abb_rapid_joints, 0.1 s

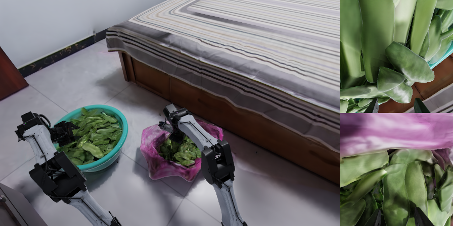R joints 29 129 117 -69 12 -33, 432 -28 103, 23 -10 -97, 84 -48 25, 40. L joints 45 116 111 -69 41 -67, 389 466 204, 61 -32 -72, 78 37 50, 42. Camera -88 12 890, 67 2 -75, 2 -100 0
T_ROB_R: MoveAbsJ [29.0,128.9,117.1,-69.3,11.9,-32.7], vmax, fine, tool0;
T_ROB_R: g_MoveTo 40.3;
T_ROB_L: MoveAbsJ [45.2,116.2,110.5,-68.7,41.5,-66.6], vmax, fine, tool0;
T_ROB_L: g_MoveTo 42.3;

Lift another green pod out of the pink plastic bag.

T_ROB_R: MoveAbsJ [28.9,128.2,116.7,-69.2,10.2,-33.5], vmax, fine, tool0;
T_ROB_R: g_MoveTo 27.6;
T_ROB_L: g_MoveTo 42.8;
